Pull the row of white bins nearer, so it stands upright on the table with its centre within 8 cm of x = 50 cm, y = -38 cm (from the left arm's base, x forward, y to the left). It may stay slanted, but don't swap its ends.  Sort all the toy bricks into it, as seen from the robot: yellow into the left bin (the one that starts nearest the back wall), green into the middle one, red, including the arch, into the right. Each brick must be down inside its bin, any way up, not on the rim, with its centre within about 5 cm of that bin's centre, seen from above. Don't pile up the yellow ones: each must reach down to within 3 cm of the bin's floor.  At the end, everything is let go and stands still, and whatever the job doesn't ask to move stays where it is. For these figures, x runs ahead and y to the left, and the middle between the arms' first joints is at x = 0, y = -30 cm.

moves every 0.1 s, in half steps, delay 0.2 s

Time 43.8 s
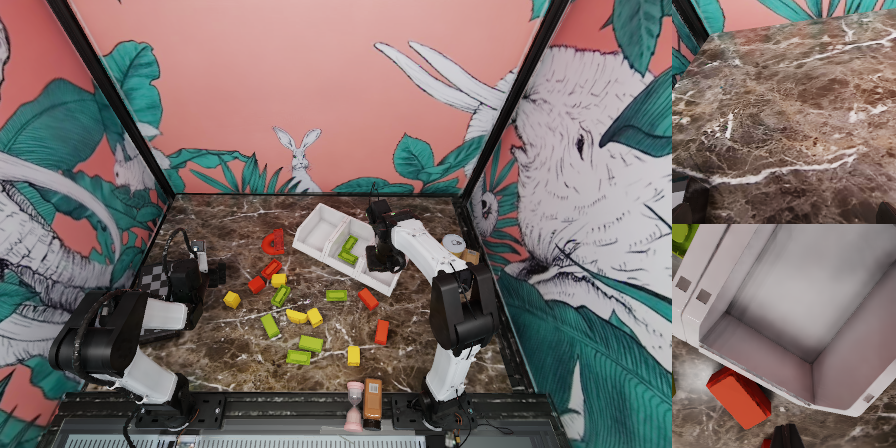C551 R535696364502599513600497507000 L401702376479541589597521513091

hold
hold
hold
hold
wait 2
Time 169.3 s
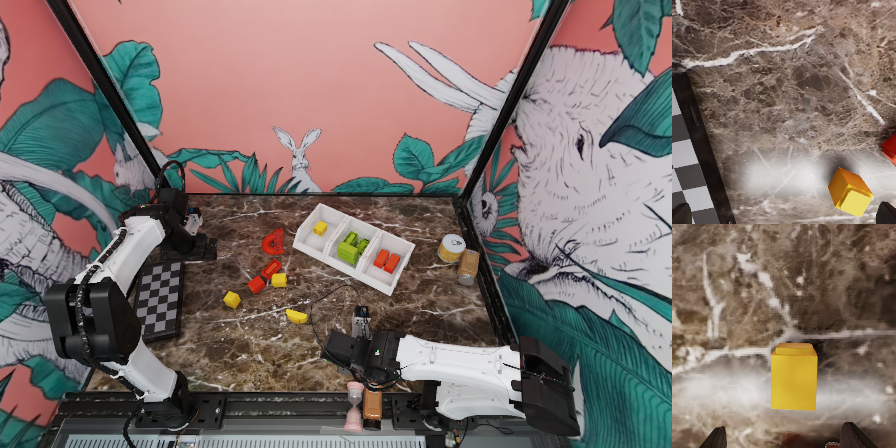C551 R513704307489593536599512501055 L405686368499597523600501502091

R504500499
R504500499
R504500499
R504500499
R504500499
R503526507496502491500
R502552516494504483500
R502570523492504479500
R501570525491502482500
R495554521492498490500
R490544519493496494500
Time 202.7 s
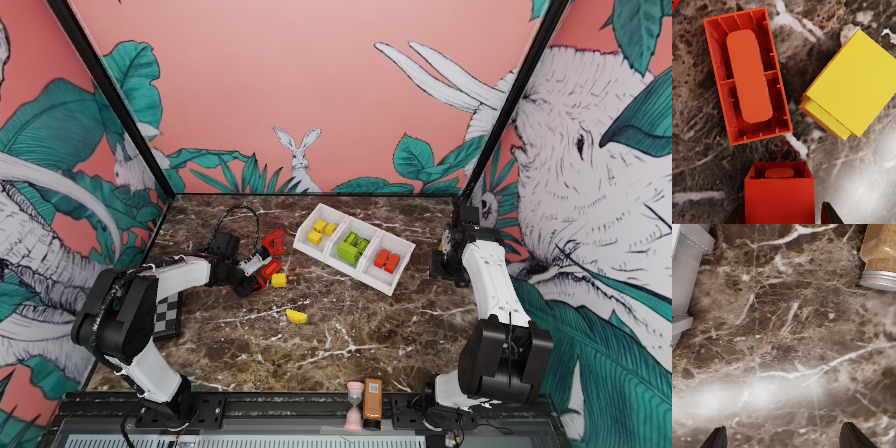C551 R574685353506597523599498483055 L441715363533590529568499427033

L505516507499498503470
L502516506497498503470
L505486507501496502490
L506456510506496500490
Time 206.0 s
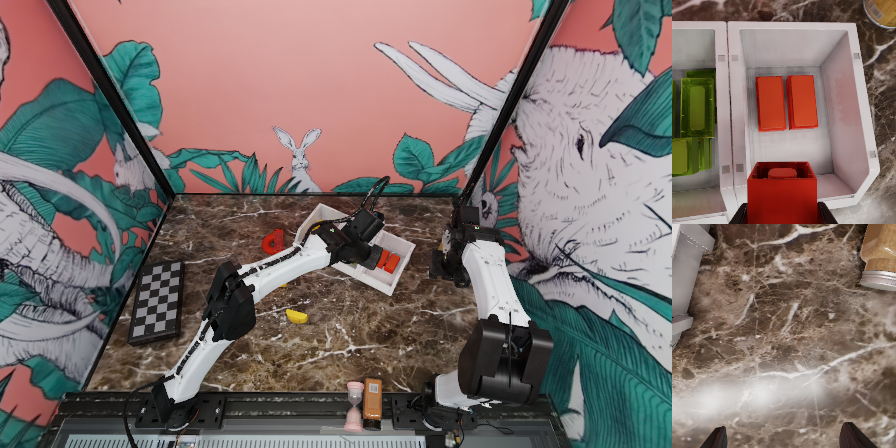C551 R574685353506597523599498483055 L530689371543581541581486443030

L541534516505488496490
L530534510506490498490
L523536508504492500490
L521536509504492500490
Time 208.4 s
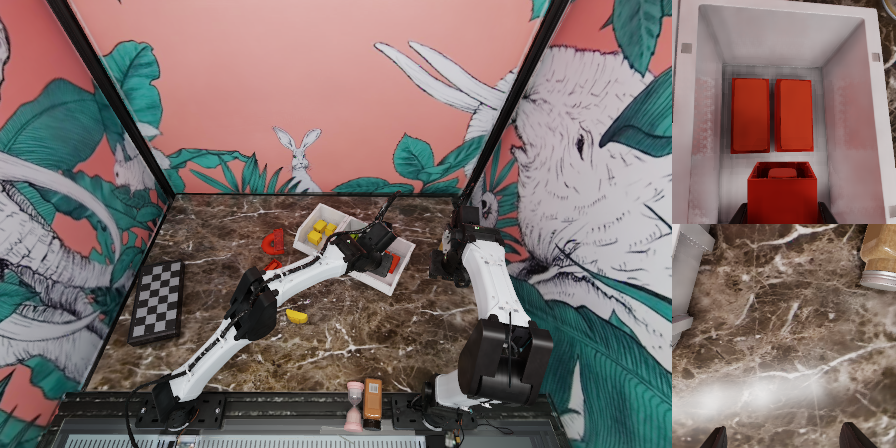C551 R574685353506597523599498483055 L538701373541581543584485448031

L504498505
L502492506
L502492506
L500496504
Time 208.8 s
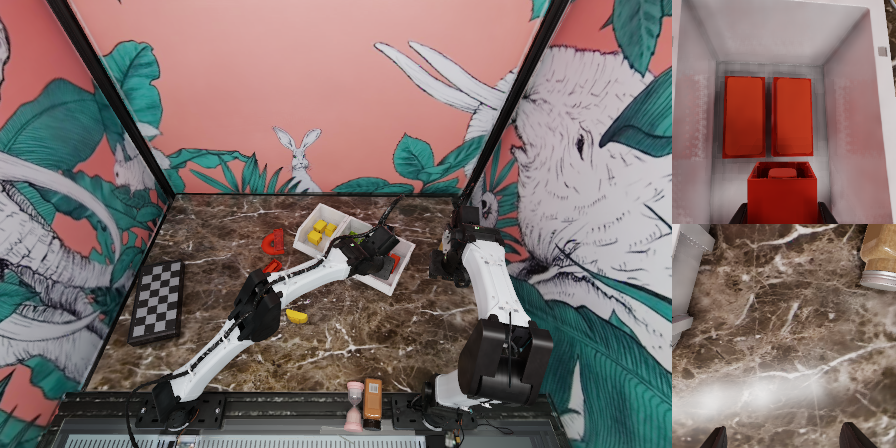C551 R574685353506597523599498483055 L539703373540581544585487448031

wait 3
L494524500497498503490
L487544501496496506490
L485562499493498509490
L482574498492498512490
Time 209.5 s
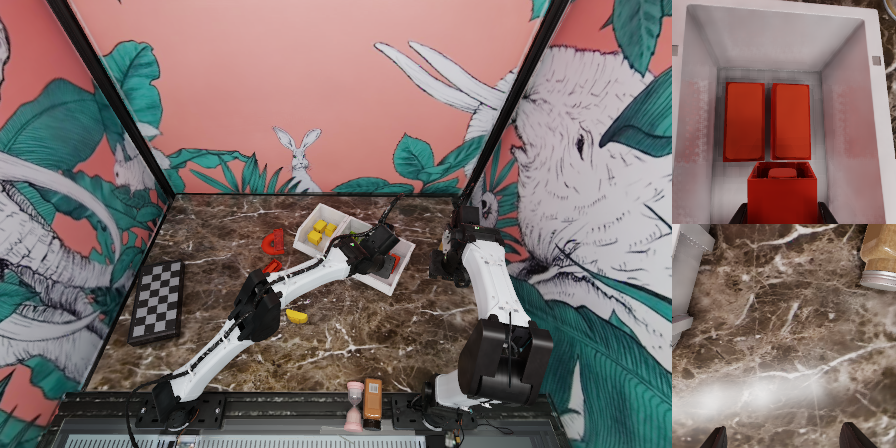C551 R574685353506597523599498483055 L540703374540580545585486449031

L484568498492498512490
L486558497494498511490
L487536499497498508514
L487520501498498505510
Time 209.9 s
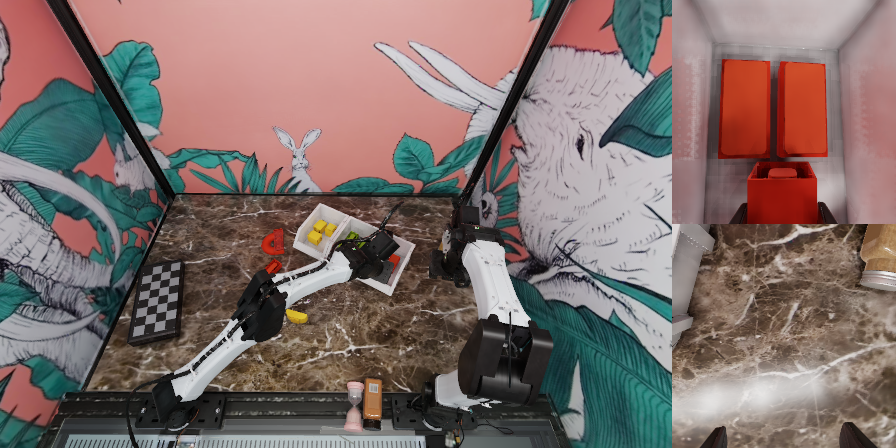C551 R574685353506597523599498483055 L538712373536583542585488449031

L489514500497498503509
L487514499
L487514499
L489514498
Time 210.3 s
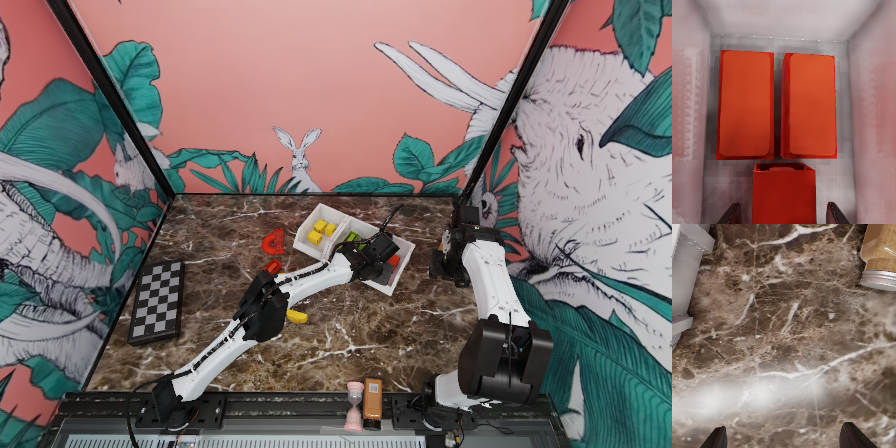C551 R574685353506597523599498483055 L538713373536583542586489450040

L494464500501500497500
L498414505506500489500
L498390505509500486512
L498368507512500482512
L485346501511502485506
L470342499508506493500
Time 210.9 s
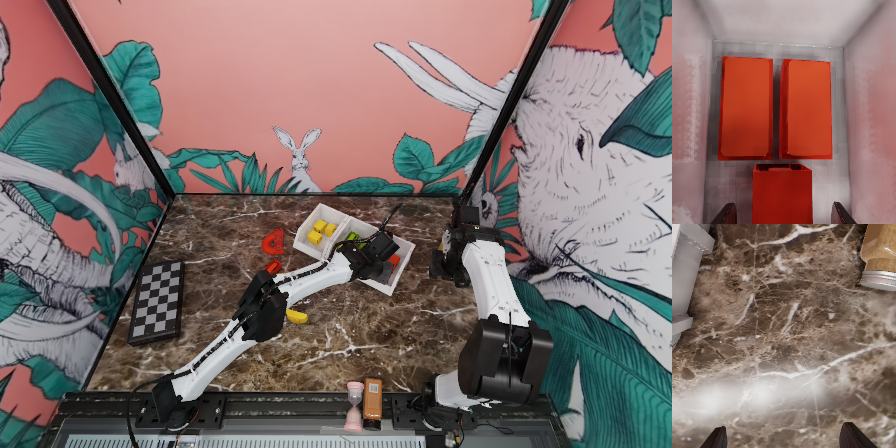C551 R574685353506597523599498483055 L539709374537582543586488450049

L434356489506516504500
L408368484504526516500
L385400485502532523500
L384428487502534523500
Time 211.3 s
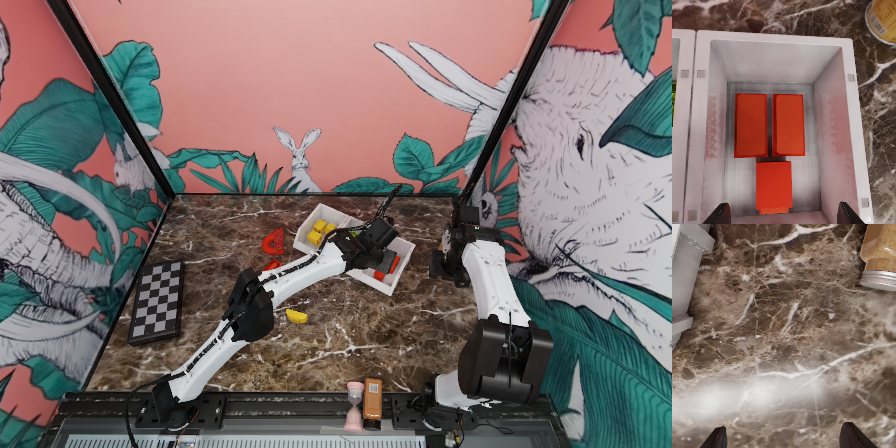C551 R574685353506597523599498483055 L536692373541579546583487446052

L397464482500532523500
L406486478499536524500
L410490477499540524500
L419486478499536520500
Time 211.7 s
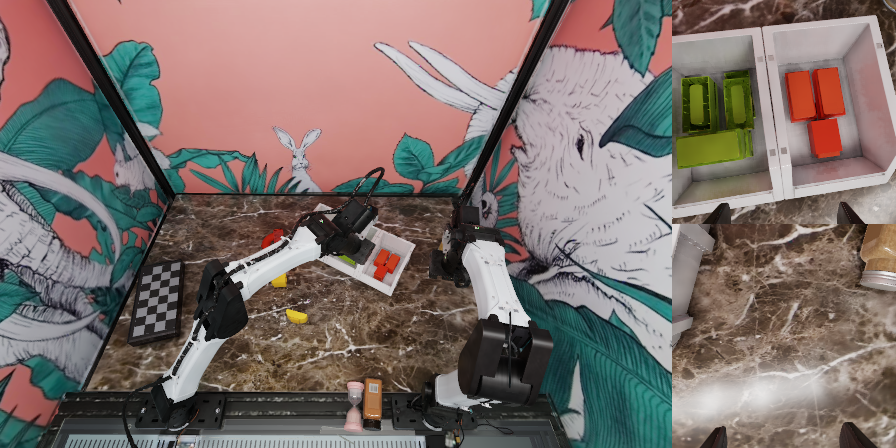C551 R574685353506597523599498483055 L520683373537583542577497437052

L414480482500536517500
L411478481500538517500
L421480479499536513500
L419486480499538513500
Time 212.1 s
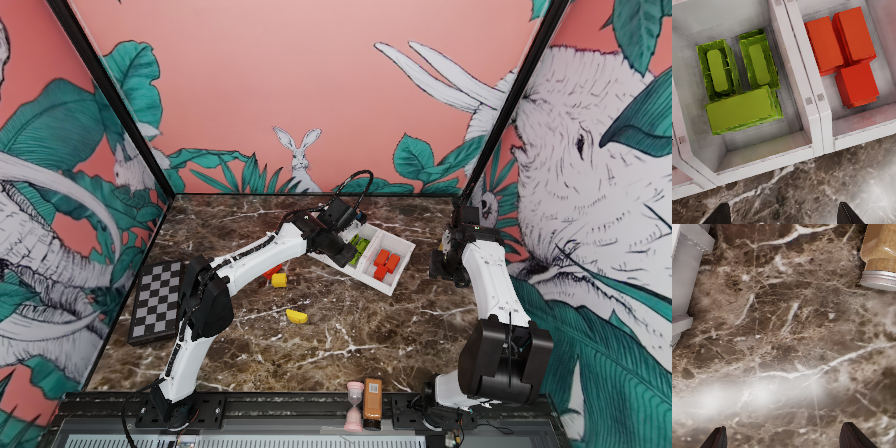C551 R574685353506597523599498483055 L506686372532588535565506425052

L416492477498540516500
L424492476497538514500
L420494477496538512500
L415496475496540512500
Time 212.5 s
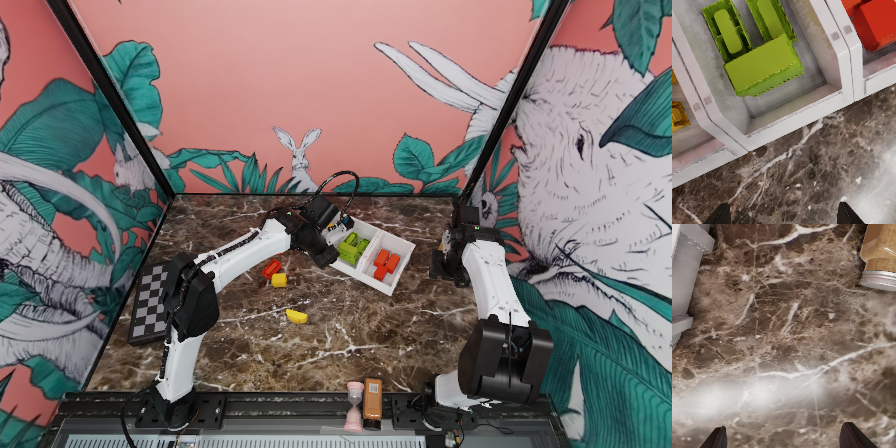C551 R574685353506597523599498483055 L495688372529591530555510417052

L421496473495538510500
L420498475495538510500
L420502475495540510500
L423506472493540509500
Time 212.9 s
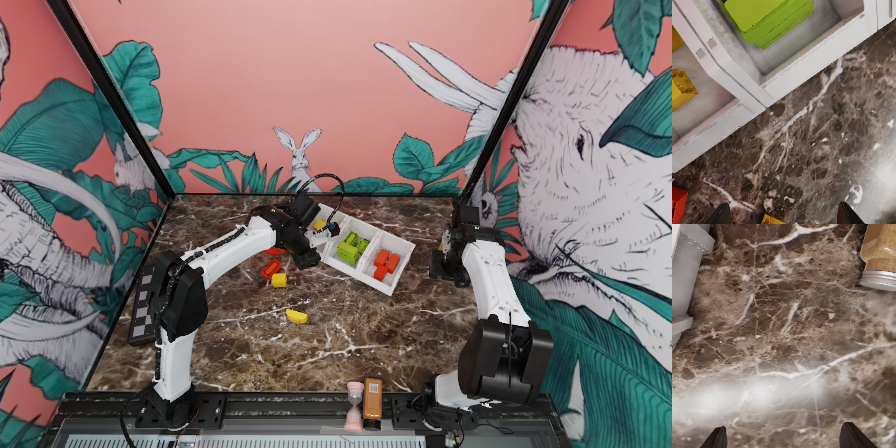C551 R574685353506597523599498483055 L483691371526594524541512409052

L420510471493538509500
L425512471492538507500
L433510470491534505500
L444504472493530503500
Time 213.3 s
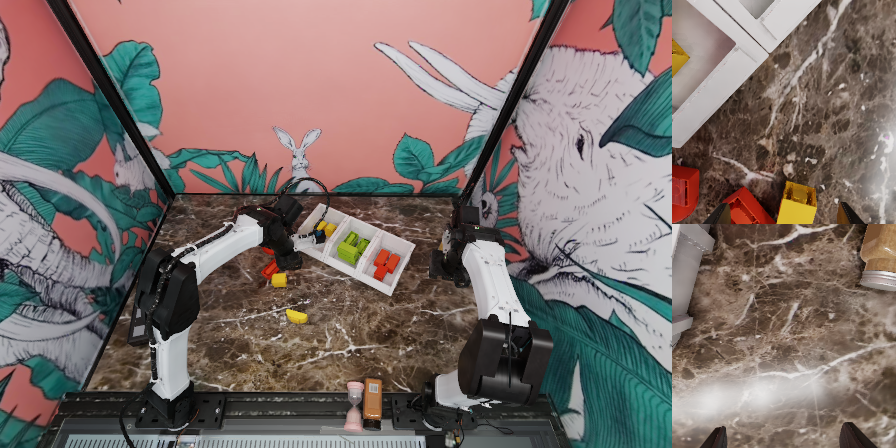C551 R574685353506597523599498483055 L471696371522596518526512404052

L457502472494526500500
L467500470493522498500
L477498473495520498500
L482492475494516496500
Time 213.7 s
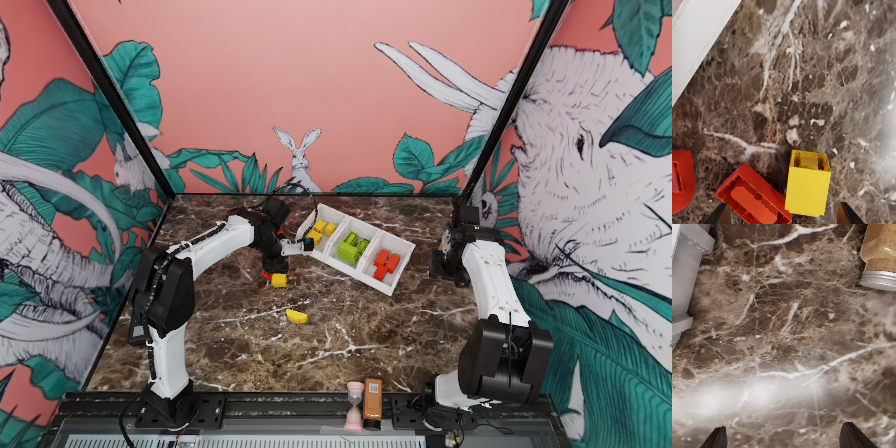C551 R574685353506597523599498483055 L462701370519597512514510401052

L484492476496514495500
L484494476494510496500
L482496477494510496500
L483496479494510496500
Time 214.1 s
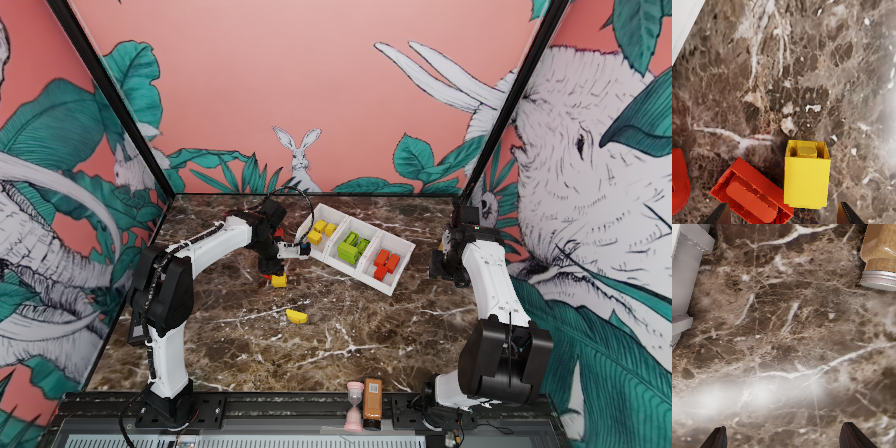C551 R574685353506597523599498483055 L459703369518598510508509401052

L485494478494508496500
L491492478493506494500
L495490476493504494500
L496488478493504494500
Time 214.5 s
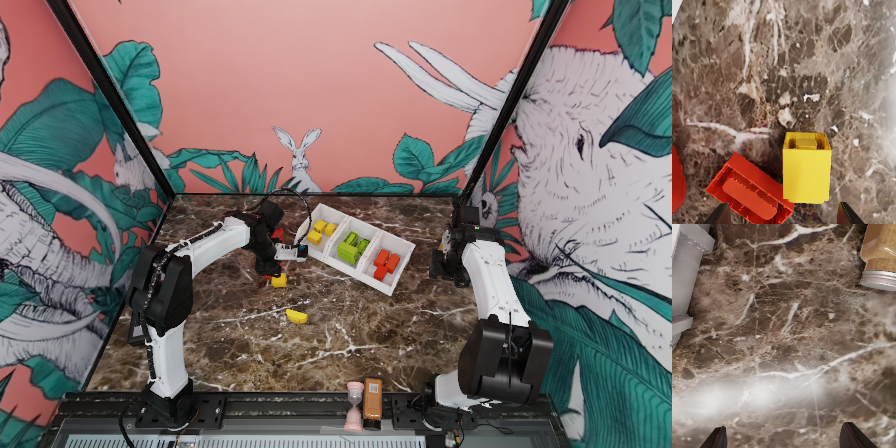C551 R574685353506597523599498483055 L458704369517598510505509401052

L495488476493504494500
L495488476493502494500
L496488478493502494500
L495488476493502494500
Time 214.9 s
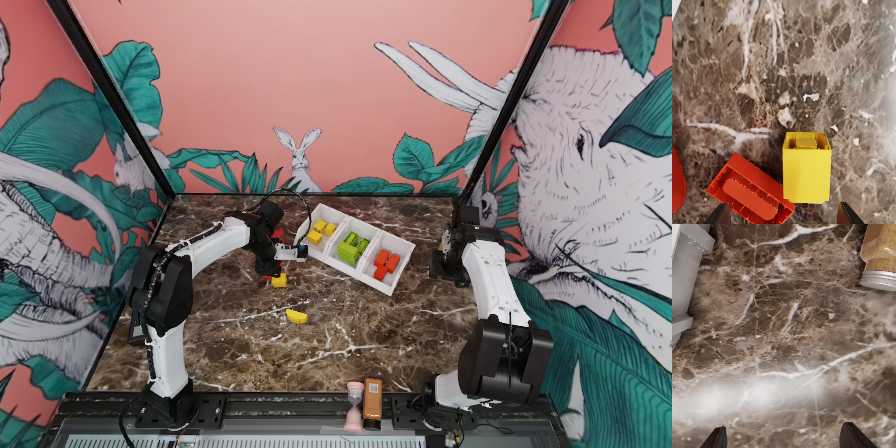C551 R574685353506597523599498483055 L458704369517598510504509400052

L495488476493502494500
L495488476493502494500
L496488478493502494500
L496488478493502494500
L495486482496502495500
L495486482496502495500
L495486482496502495500
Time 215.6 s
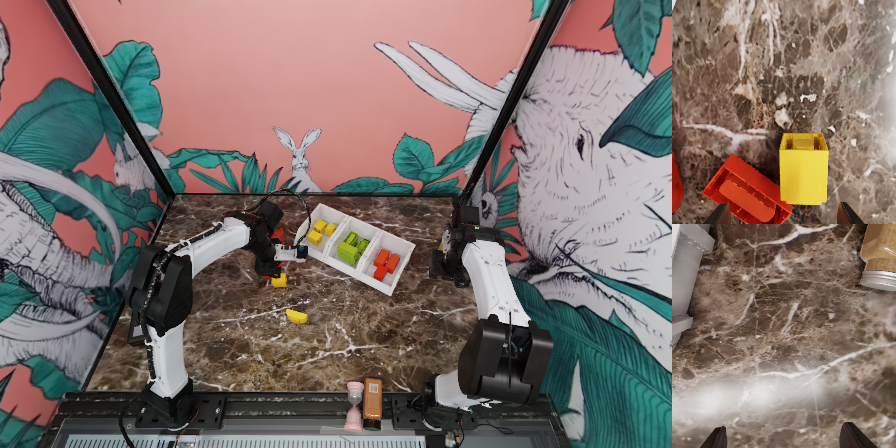C551 R574685353506597523599498483055 L458705369518598509504508400052

L496486484498502494500
L496484484
L497484486
L498482488
L498482488
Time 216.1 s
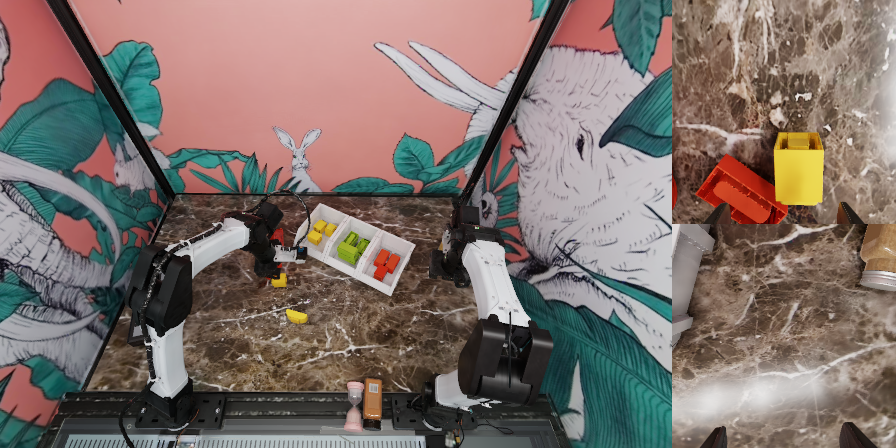C551 R574685353506597523599498483055 L457705368518598508503507400052

L498482488
L498482488
L497482486
L498482488
L497482486
L498482488
L506506487492500497500
L516530487488500496500
L519550488484502498500
L521566488482500498500
L519560488482500498500
L519542488488500496500
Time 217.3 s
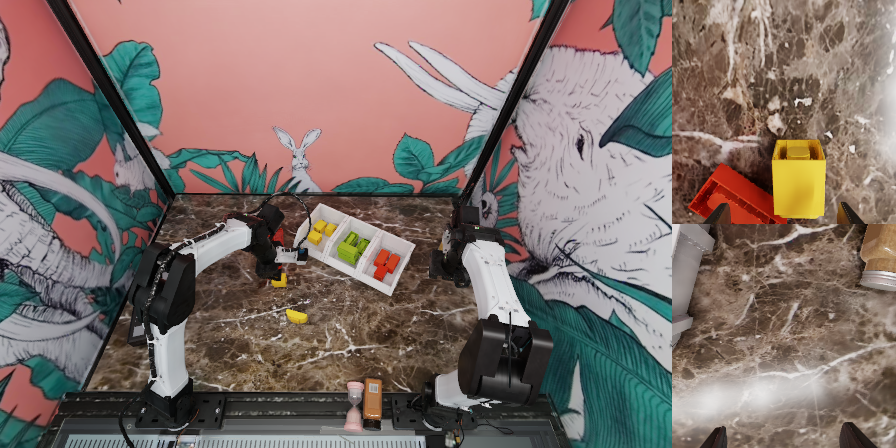C551 R574685353506597523599498483055 L458709368518598505503505400052

L518522491492500497460
L514510492494500496460
L511506489492500497467
L508508486490500497470
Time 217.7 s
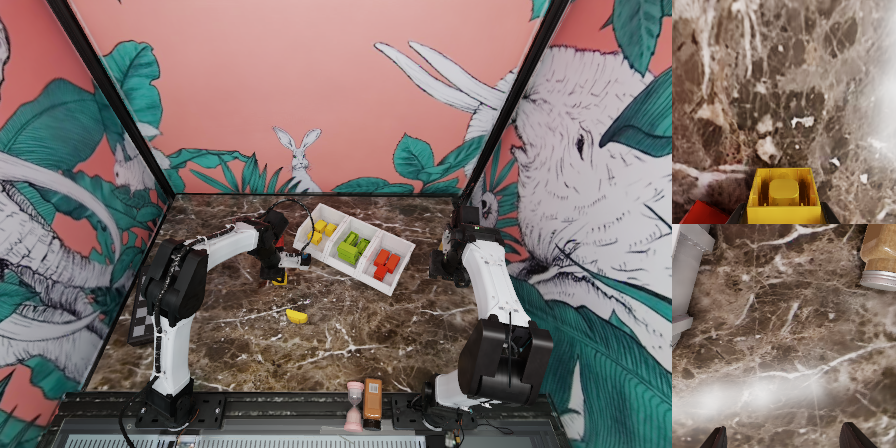C551 R574685353506597523599498483055 L459716368518598502503501400031

L508506486490500497470
L508506486492500497470
L505480492497500497490
L502452499503498497490
L520428514510510492490
L536404527516522485490
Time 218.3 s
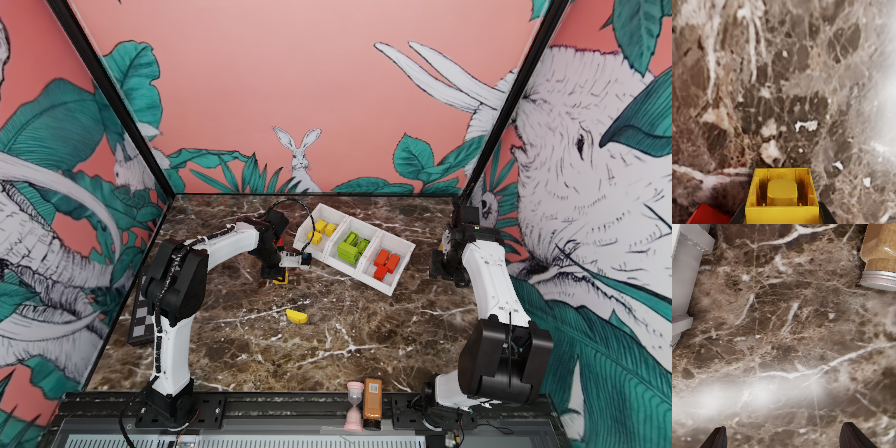C551 R574685353506597523599498483055 L459715369518598502503502400030

L553394542523530482490
L563400542526534479490
L566418539524536480490
L566436537523538481490
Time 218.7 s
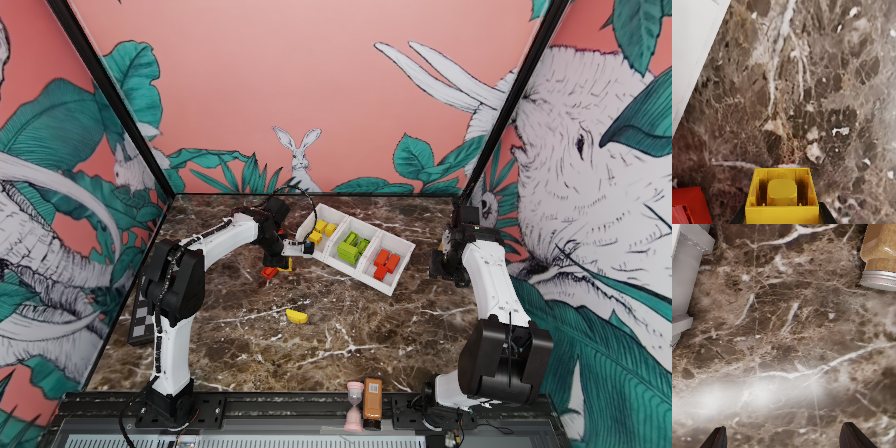C551 R574685353506597523599498483055 L464705377523597511496513401030

L550462524516530485490
L551480527515530488490
L559488531517530489490
L554488528515526490490
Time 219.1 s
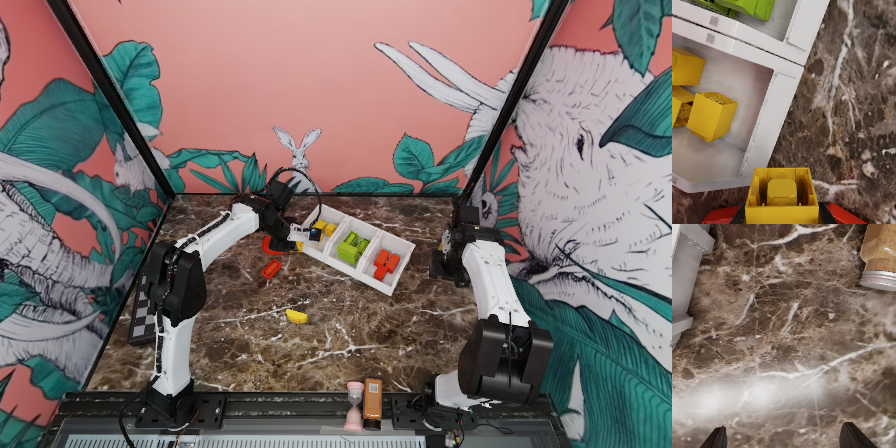C551 R574685353506597523599498483055 L472694384533592521484528405030

L561482536521526488490
L564478544525528486490
L556482540521524488490
L558488540519524488490
